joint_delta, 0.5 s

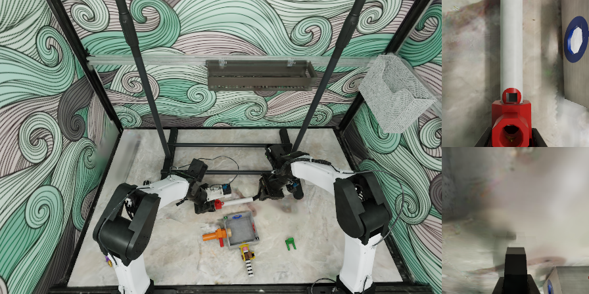R joints 23 118 81 -50 -21 103, 344 -98 43, -6 37 -93, -99 -17 0, 14. L joints -23 107 61 -30 23 53, 311 95 31, 5 -46 -89, -99 -17 3, 30. Camera -52 74 844, 63 -1 -78, -1 -100 1

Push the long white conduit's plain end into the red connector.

R509498501507472497486 L477510518524524496470
